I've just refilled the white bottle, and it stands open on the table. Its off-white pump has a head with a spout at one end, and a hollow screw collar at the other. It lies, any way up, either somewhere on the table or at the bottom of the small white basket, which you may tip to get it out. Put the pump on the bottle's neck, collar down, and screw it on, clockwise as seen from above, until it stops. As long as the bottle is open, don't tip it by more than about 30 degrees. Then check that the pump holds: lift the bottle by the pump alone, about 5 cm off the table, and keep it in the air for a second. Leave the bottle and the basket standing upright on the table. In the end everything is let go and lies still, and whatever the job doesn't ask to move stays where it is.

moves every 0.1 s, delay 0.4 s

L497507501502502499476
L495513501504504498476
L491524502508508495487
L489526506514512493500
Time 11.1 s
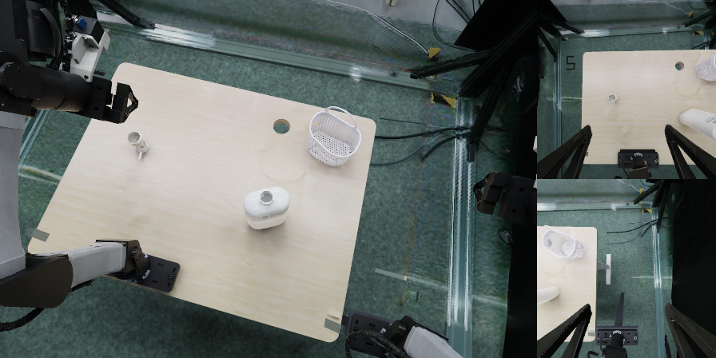C571 R597631288513589545597498475093 L426629335512587547596502473093

L491520509517513493500
L494518513520516493500
L495518516522518492500
L494519515521518493500
L494520515522519493500
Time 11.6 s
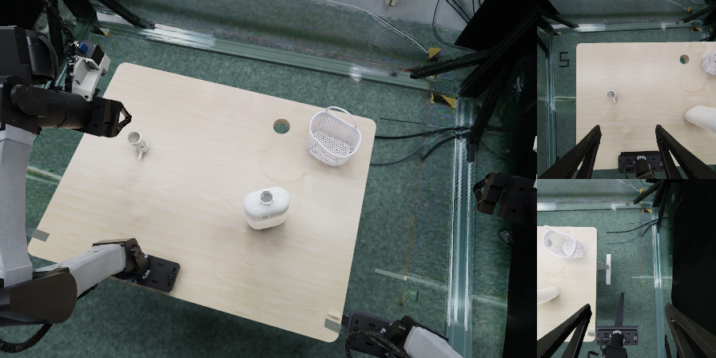C571 R597631288513589545597498475093 L422640333515588545596498472070

L495519516523520493500
L495518513523519493500
L494519513523519493500
L493522513523520493500
L493522512522519493500
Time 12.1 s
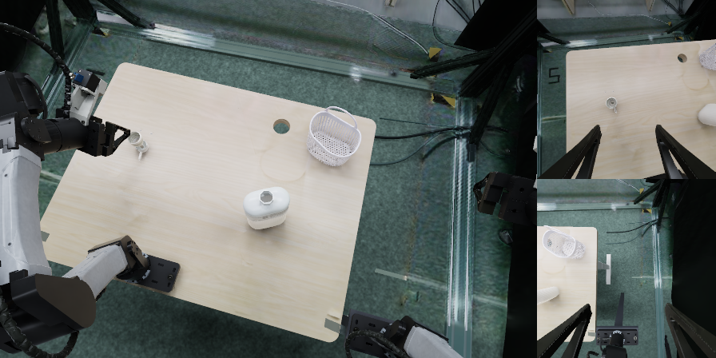C571 R597631288513589545597498475093 L415656334531578554591492459070

L492522511523519494500
L492522510524519494500
L492521509523517494500
L494519507521515494500
L496512506520513495500
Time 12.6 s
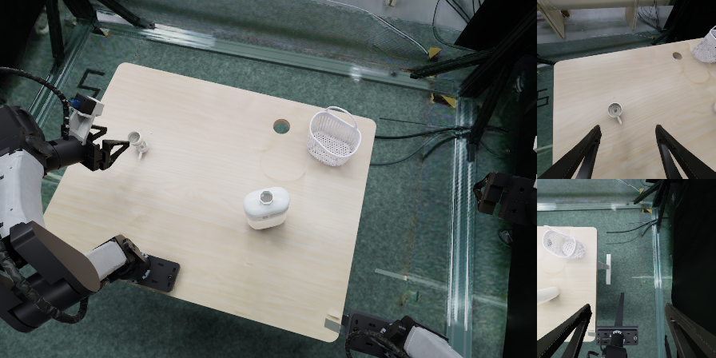C571 R597631288513589545597498475093 L410670335548565559582491444070

L497508505518511495500
L497505504516509496500
L496501504514508496500
L496496505513506497500
L498493505510504496500
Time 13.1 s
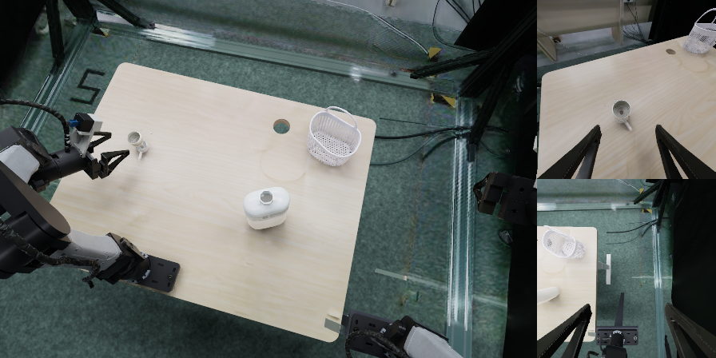C571 R597631288513589545597498475093 L406683337562551560572495430070

L500494502508503495500
L499495502506502494500
L498497502506502494500
L498498502505502493500
L499496501505502494500
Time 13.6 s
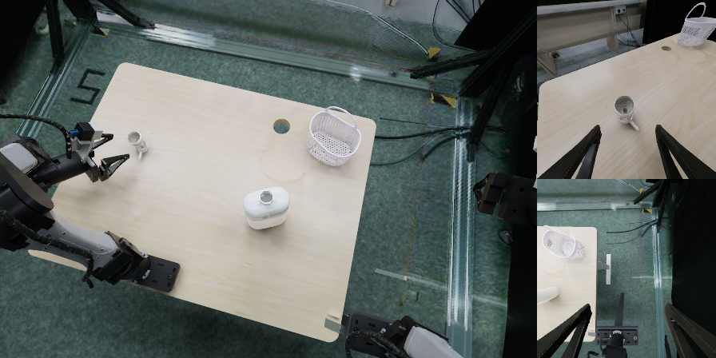C571 R597631288513589545597498475093 L404687338567545559565503424070

L500493501504501494500
L501490501503500494500
L501490501503499494500
L501490501502499494500
L501491501502498494500
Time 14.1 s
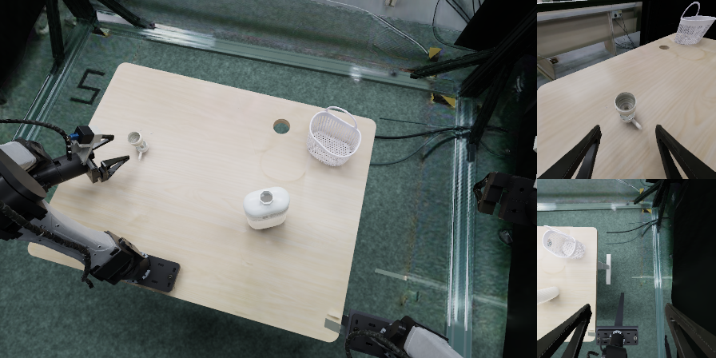C571 R597631288513589545597498475093 L403690338569542558562505422070

L501492501501499494500
L500495501501499496500
L500497500
hold
hold
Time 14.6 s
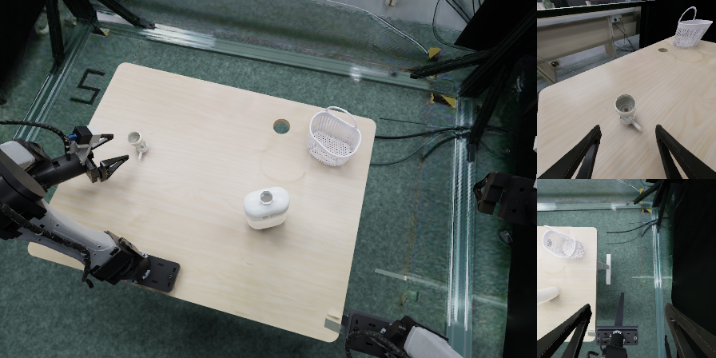C571 R597631288513589545597498475093 L403689338570539559562506422070

hold
hold
L505505505500500499500
L510509510500500498500
L515512514501500497488
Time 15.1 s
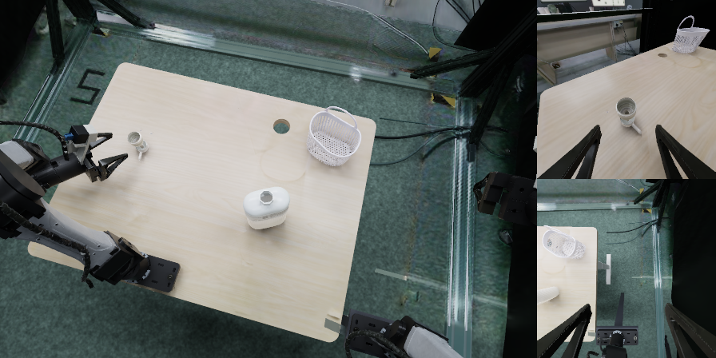C571 R597631288513589545597498475093 L403687338571536560563504423070

L517513515500500497488
L514511515501500497492
L509508515
L505506511
L506505509
L507505508
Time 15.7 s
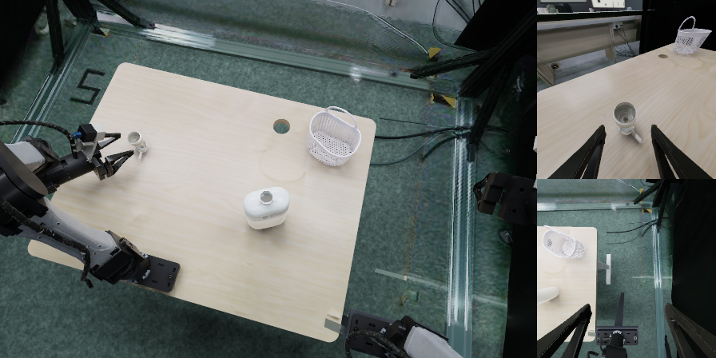C571 R597631288513589545597498475093 L407690341572535560563503422059

L509505508
L510505508
L508504508
L506503506
L504502505
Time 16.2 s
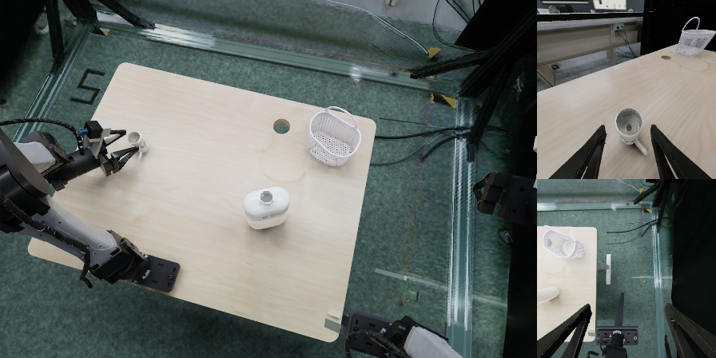C571 R597631288513589545597498475093 L409692344572533561564502423058

L503502504
L504502502
L504502502
L504502501
L503502501
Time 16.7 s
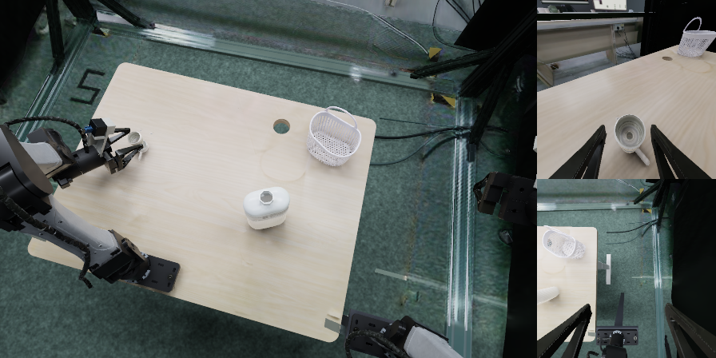C571 R597631288513589545597498475093 L410693346572533561564502423058

hold
hold
hold
hold
hold
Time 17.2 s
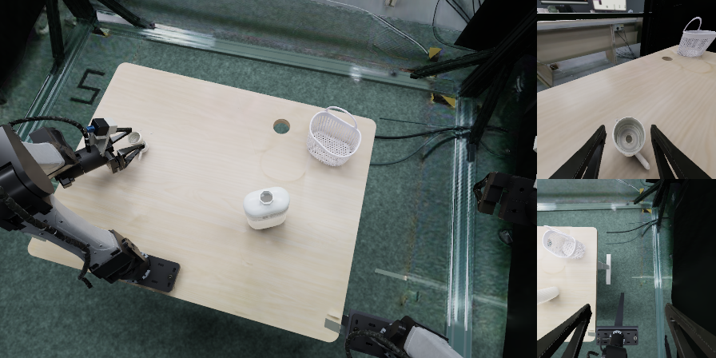C571 R597631288513589545597498475093 L411693347572533561564502423058

L500501500499500500460
L500501500499500500460
L500501500499500500460
L500500500499500500466
L500500500499500500466
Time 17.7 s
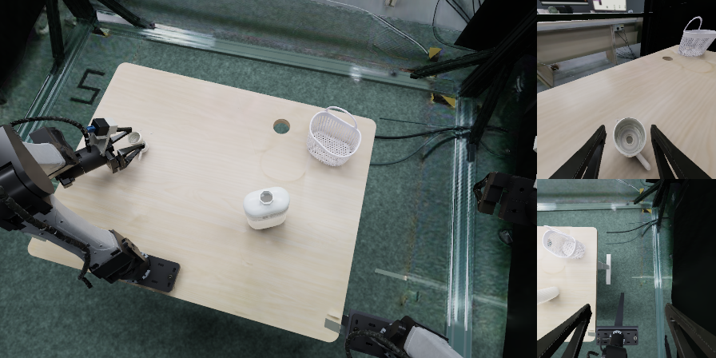C571 R597631288513589545597498475093 L411693347572533561564502423058

L499500500499500500466
L499497500
L499493500499499502490
L500490500495499506490
L500488501491498510490
L500488501487497515490
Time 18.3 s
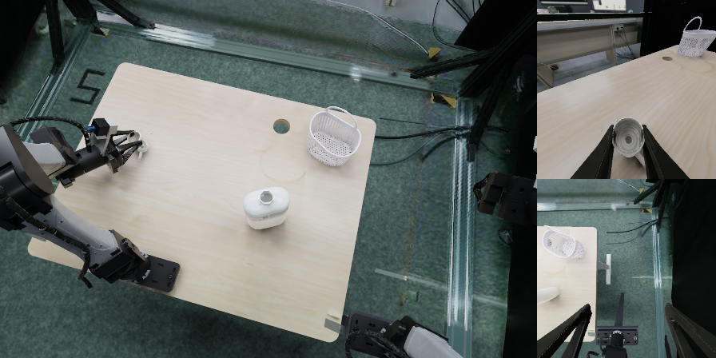C571 R597631288513589545597498475093 L412693347572533561564502423035

L498490502484496518490
L497494500481494519490
L496498499479494519490
L495500498478493519490
L494501498479493520490
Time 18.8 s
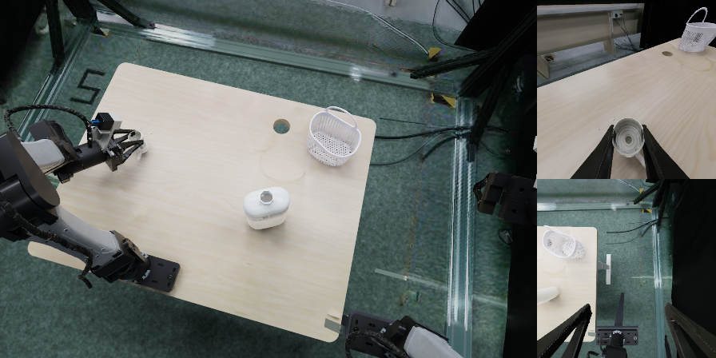C571 R597631288513589545597498475093 L413691346569545557564500423035

L493501497479492520490
L493501496480492521490
L492501497480492521490
L491501497480492522490
L490502498481492522490
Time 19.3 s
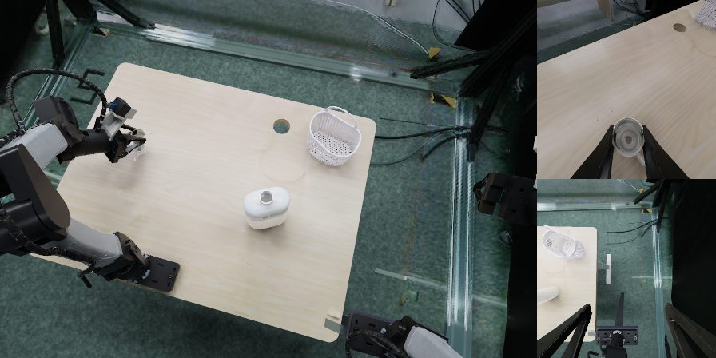C571 R597631288513589545597498475093 L415691346554572544566495425035

L490506497480492521490
L490512495478492521490
L491512494478492521490
L491511494479492522490
L491510494480492522490
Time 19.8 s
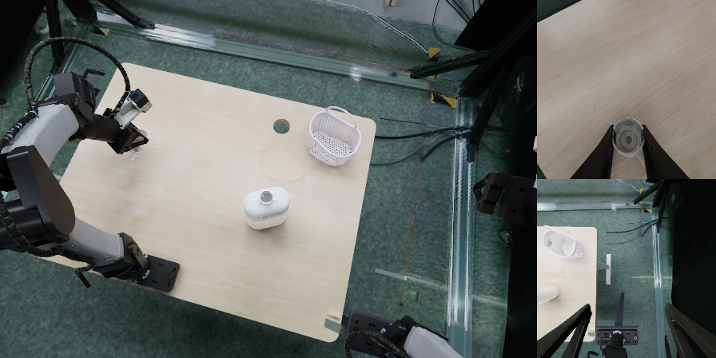C571 R597631288513589545597498475093 L416691346533591526571495429035

L490510494480492522490
L490511494480492522490
L490511493480492522490
L491509493482493520490
L491505492486494517490
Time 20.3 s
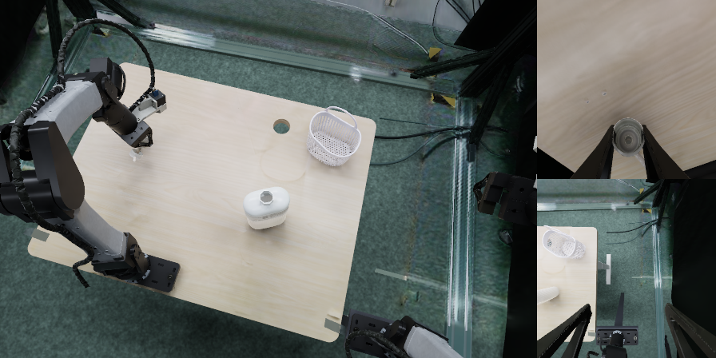C571 R597631288513589545597498475093 L416697346509600502575494434035

L491503493490495513490
L491502493492496510490
L492504496494497508490
L494505497496498506490
L495504498497499505490
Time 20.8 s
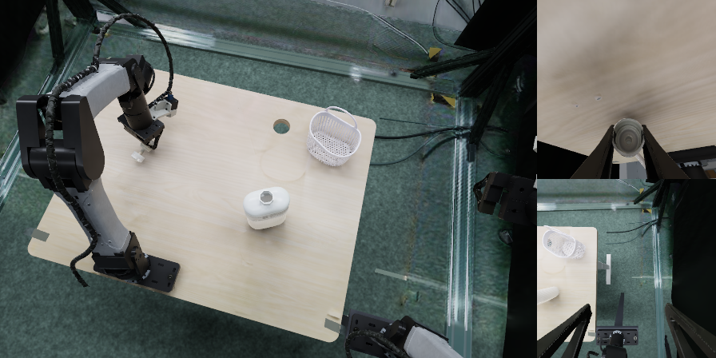C571 R597631288513589545597498475093 L416702345490597480580496440034

L495502499498500504490
L495501499498500503490
L495500499
L496499499
L496499499
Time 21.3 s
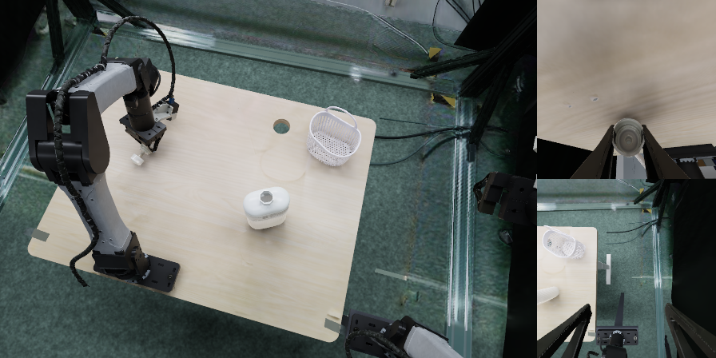C571 R597631288513589545597498475093 L415704344485596475581498442034

L496499500
L496499500
L497499500
L498500499
hold
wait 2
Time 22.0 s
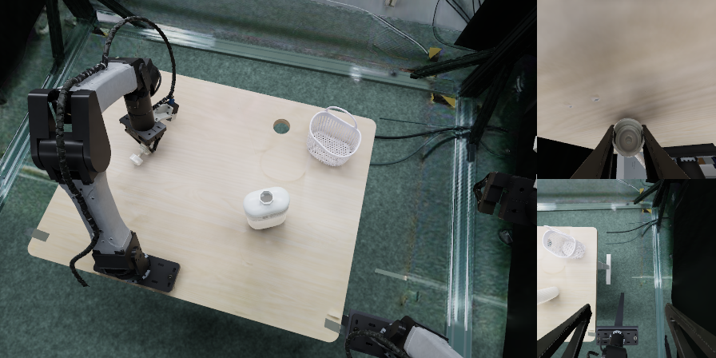C571 R597631288513589545597498475093 L415704344483595474581498442034

L500500500500500500540
L500500500501500500540
L500500500501500500540
L500500500501500500522
L500500500501500500518
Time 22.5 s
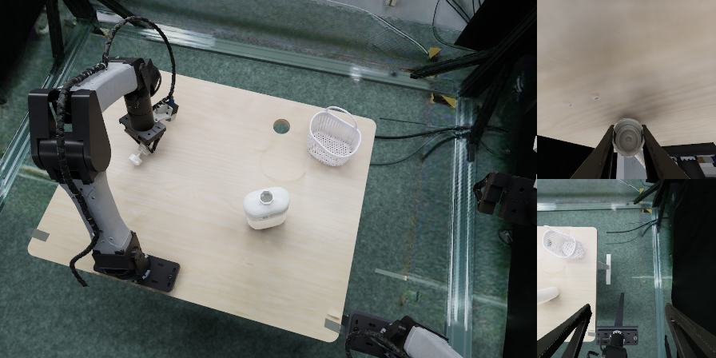C571 R597631288513589545597498475093 L414704344482595473581499442036

L500500500500500500508
hold
hold
hold
hold
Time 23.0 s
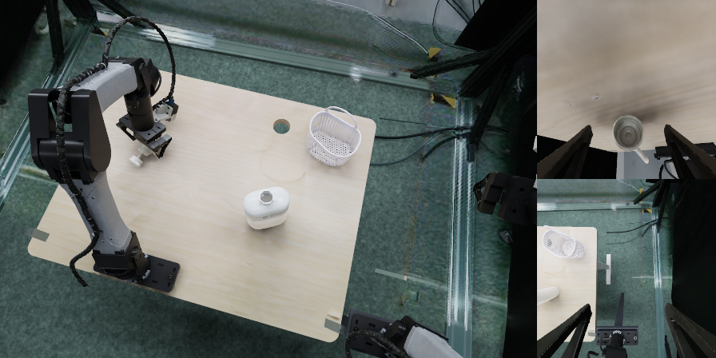C571 R597631288513589545597498475093 L414704344482595473581499442092

hold
L501500500504500497500
L502500500508500494500
L503498500514500490500
L505493505521500486500
L505490511526500483500
L507491515528501481500
L509494517528502481500
L511495517529503480500
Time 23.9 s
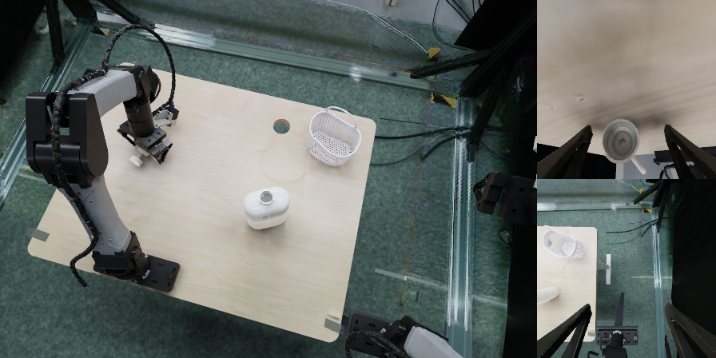C571 R597631288513589545597498475093 L415706340485596476582498442092

L511494518529504480500
L511492519530504481500
L511491522531504481500
L511490522532504481500
L510489522533504481500
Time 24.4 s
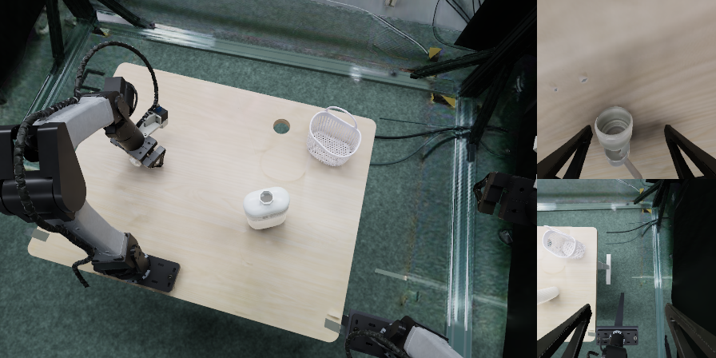C571 R597631288513589545597498475093 L415706338504600501583497445092

L511490521533504481500
L512491520532505481500
L512491518531506482500
L511492515525506486500
L510492511519506490500
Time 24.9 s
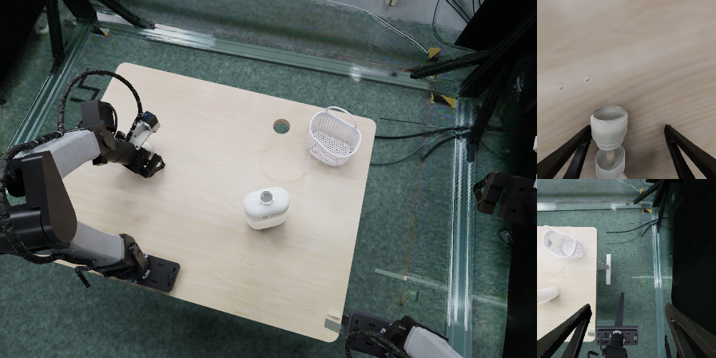C571 R597631288513589545597498475093 L416706338523593530584496446092

L509492509512505493500
L507492508509505495500
L505493507507504497500
L503493507507503498500
L503494506506503498500
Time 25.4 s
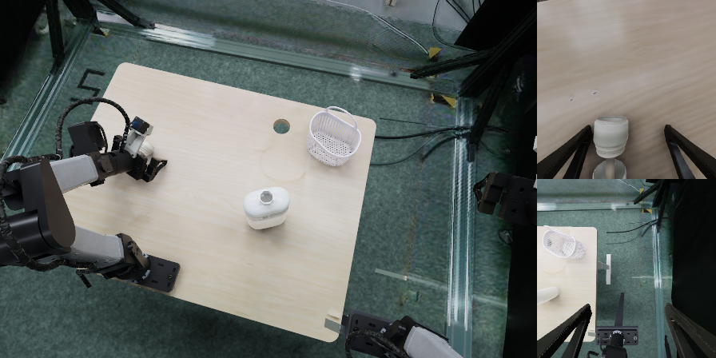C571 R597631288513589545597498475093 L418706340536578552583498445092

L502495505505503498500
L501496504504502499500
L501498502
hold
hold
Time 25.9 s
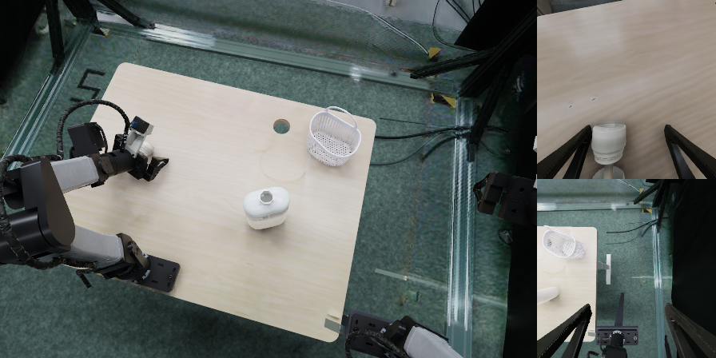C571 R597631288513589545597498475093 L419705342540574554582497443092

hold
hold
L498500501496499503482
L496500502492499506482
L493500503488499509490
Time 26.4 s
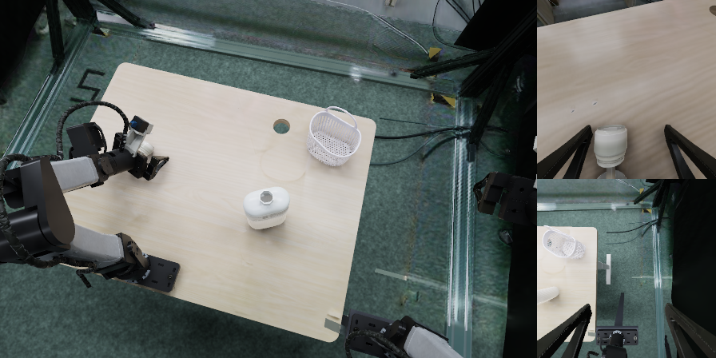C571 R597631288513589545597498475093 L420704343542571556581499441092

L489499506485498512500
L490502503483498512500
L490507498481498512500
L490509495480498513500
L492507493484498510500
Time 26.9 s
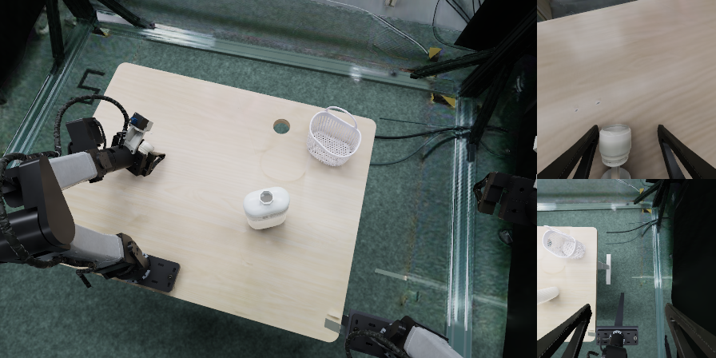C571 R597631288513589545597498475093 L418703344539575553581499442075

L494505493489498507500
L495504492492498505500
L496503495494499504500
L497501498496499503500
L497500500497499503500
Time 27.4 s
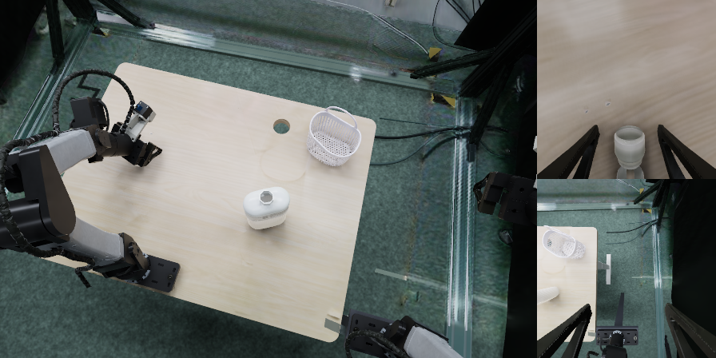C571 R597631288513589545597498475093 L416704346530587540582499443075

hold
hold
hold
hold
hold
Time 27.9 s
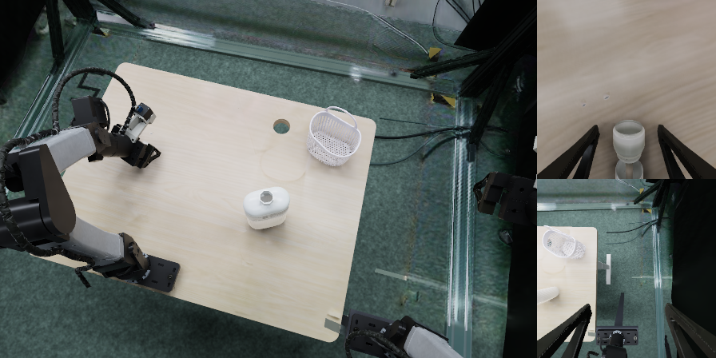C571 R597631288513589545597498475093 L415704345527589536582498443075

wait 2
L502499500
L502499500
L502499500501500500460
L501499500501500500460
L500499500501500500460
L500499500501500500464
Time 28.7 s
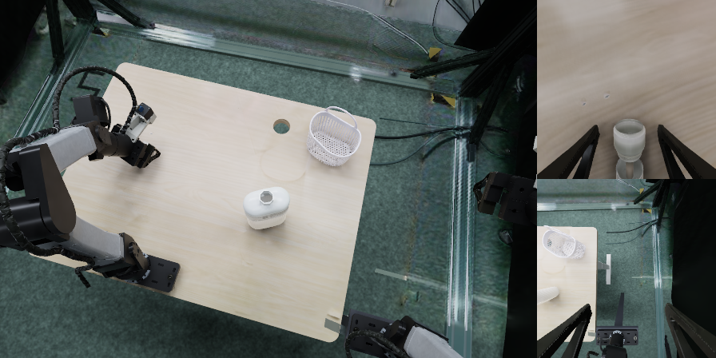C571 R597631288513589545597498475093 L415705345526590535582499443075

L500499500501500500466
L500499500501500500466
L500499500501500500466
R495503501501498501500 L500495500
R491506502503495502500 L500491499
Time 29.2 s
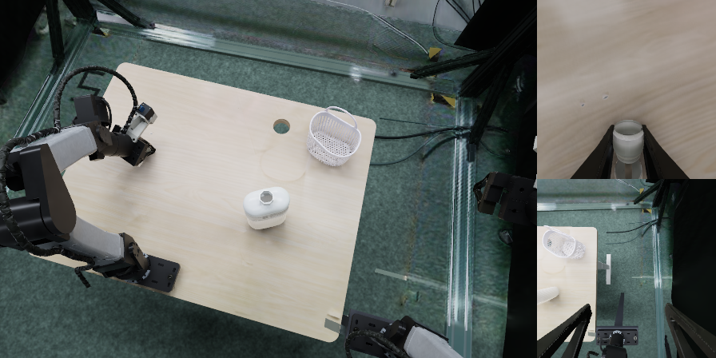C571 R597631288513589545597498475093 L415705345526590535582499443034

R480513503506489505500 L505479497499498497490
R470516505510484507500 L510467494497497494490
R465514508513481508500 L518459490494495490490
R464511511515480507500 L525457487492493486490
R469507513514481506500 L528464482490493485490
R469509513514481507500 L530467478487492483490
R468509513514481507500 L532467477485491482490
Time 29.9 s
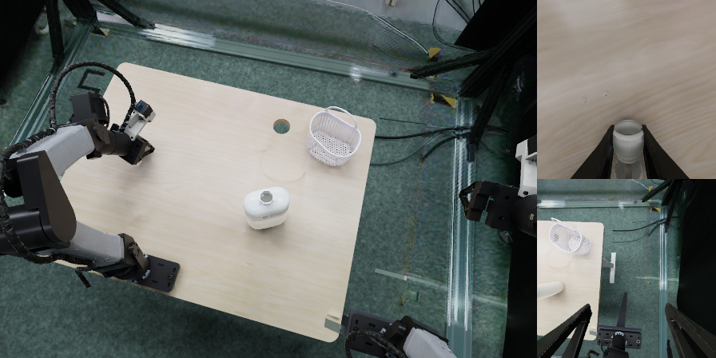C571 R592637287504588547598504482093 L416699344526590535583497445034

R469509511513482507500 L529468479487492483490
R467508511514481507500 L530466479486492483490
R466508511515481507500 L532465477484491483490
R470507509513483507500 L529469480485492485490
R468507509514482507500 L530468478484492485490
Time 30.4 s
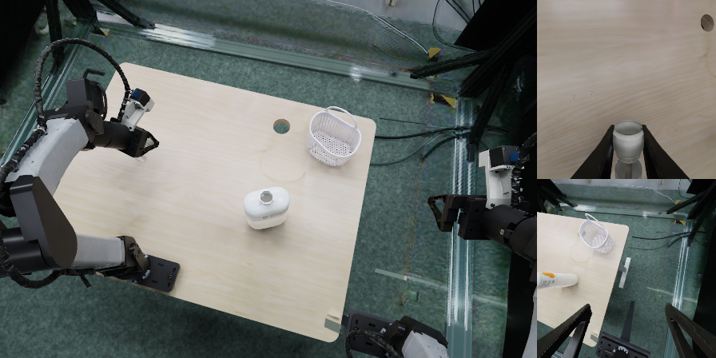C571 R581644289486581556599515503093 L425686340537588529586479454034

R466508510515480508500 L531468476482491485490
R469507508513482507500 L526472480485492487490
R467507508514481508500 L529470479483491487490
R465506510516480508500 L530469477480490487490
R470505507514483507500 L525474481484493489490
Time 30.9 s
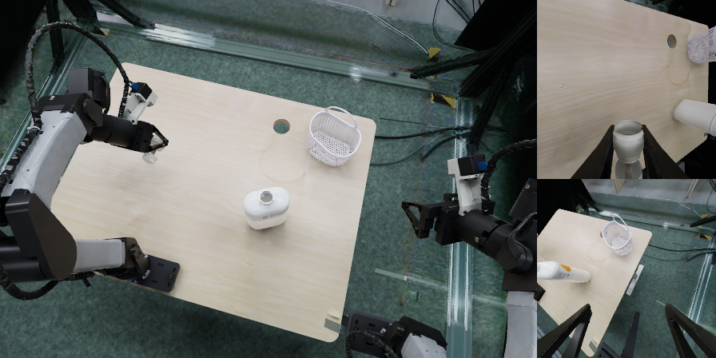C571 R570650291468573561595522523093 L435676335548586519585460467034

R468506507515482508500 L527473479481492489490
R466506508517481509500 L529474476478491488490
R459511507517477510500 L535470474475490488490
R457512508518476511500 L536471474473490488490
R457511510519475511500 L535474473470489490490
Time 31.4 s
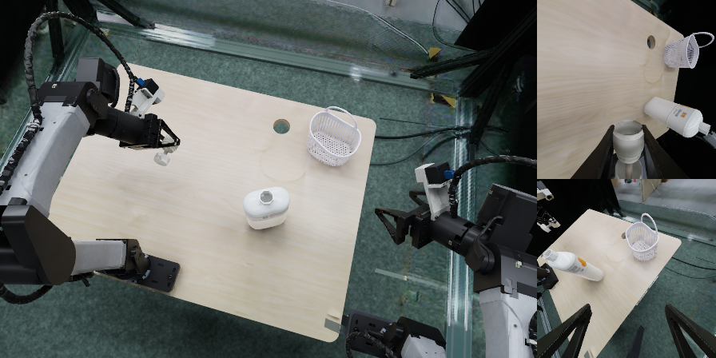C571 R559657293449562560586527544093 L444667330557582509582445483034

R458512509520475512500 L535476474468489491490
R458510509520476512500 L535479474467489493490
R459508508521476512500 L534480475467489494490
R458507508521476512500 L533482475467489496490
R459507507521476513500 L532483476467489497490
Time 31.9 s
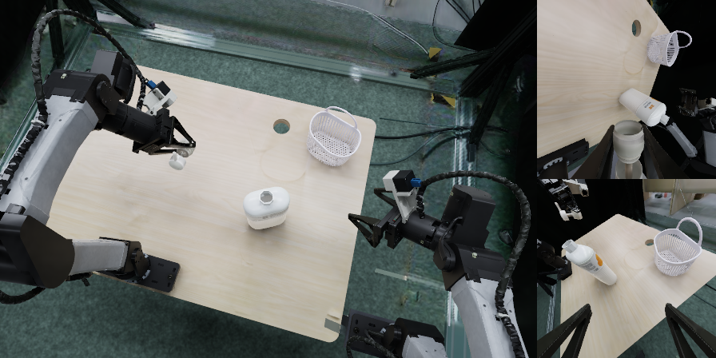C571 R545666294429547552568529567093 L457658322565576495576435505034

R459508506521476513500 L532485476466490498490
R460507505521476513500 L532486477466490499490
R461506504522476513500 L531487478466491500490
R461505503522476514500 L531488478466491502490
R465501503521478513500 L531489478467492503490
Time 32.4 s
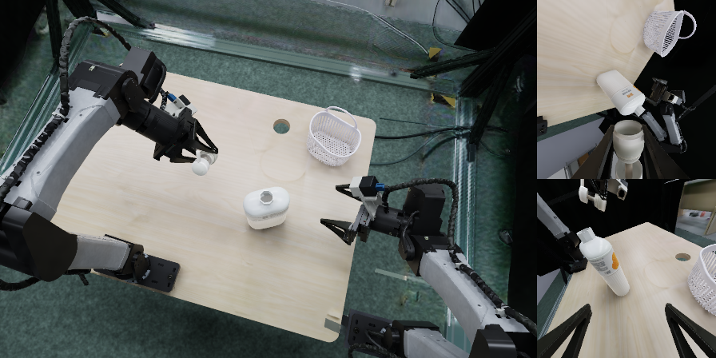C571 R529676296411529535542525587093 L470652315570568478571438534034

R468497504521480512500 L531491478467492504490
R479491502518486509500 L530493479467493506490
R488490500513490507500 L528494483469493506490
R495491497508494504500 L522494489476494504490
R497494497505496502500 L518494490479495504490
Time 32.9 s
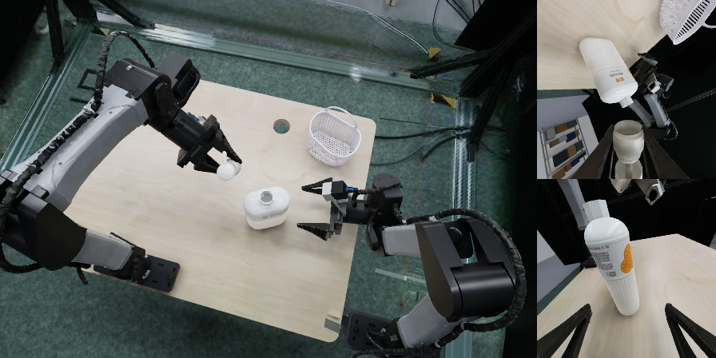C571 R514686298401512512514515598093 L482650307570559461569456558034

R497498497502497501500 L516494491481495504490
R498499497 L516495491482496504490
R498500498 L514496492483497503490
R498501498 L511496494486498502490
R499502499 L510496495487498502490
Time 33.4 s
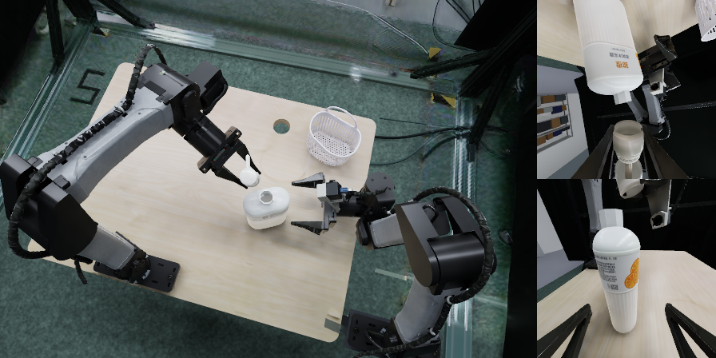C571 R511684299400505505505502600093 L490650301569552450568477570034

R499502499 L510496494488498502490
L510496493488498502490
L509496494489498502490
L507497496490499501490
L505497497492499501490
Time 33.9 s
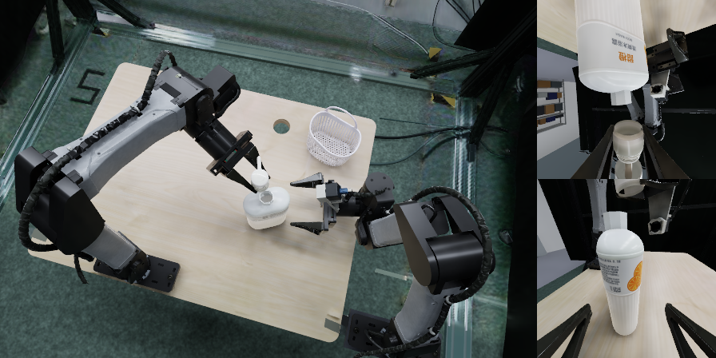C571 R510683298400504503503501600093 L495651299568548445567490574034

L503497498493499501490
L503496498494499500490
L502495498494500500490
L502495498495500500490
L501496497495500500490
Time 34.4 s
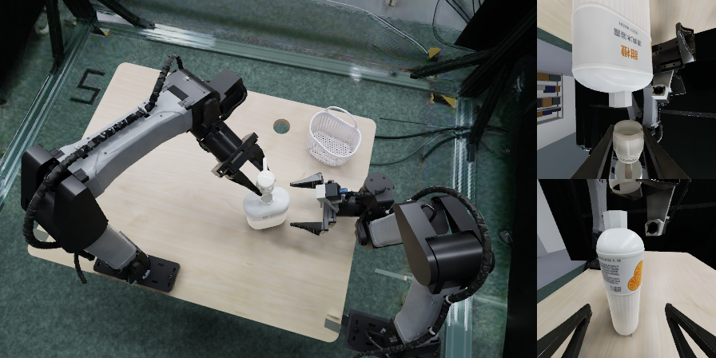C571 R510684298400504502502502600093 L497651298568546442566497575034

L500498496496500500490
L499499497497500501490
L499500498
hold
hold
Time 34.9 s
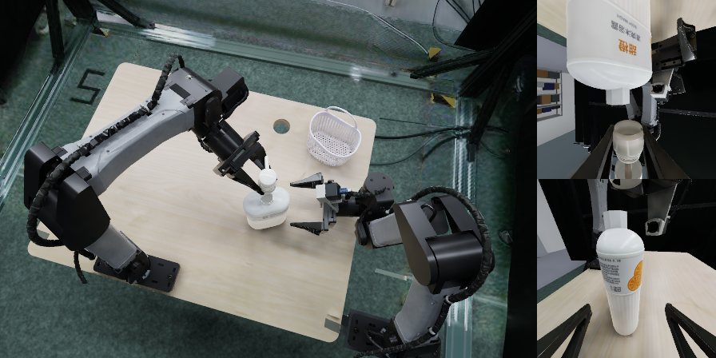C571 R510684298400504502502502600093 L498650298568544441566499575034

hold
hold
R495501499 L500504498
R490501498 L500508496
R484501497 L500512494
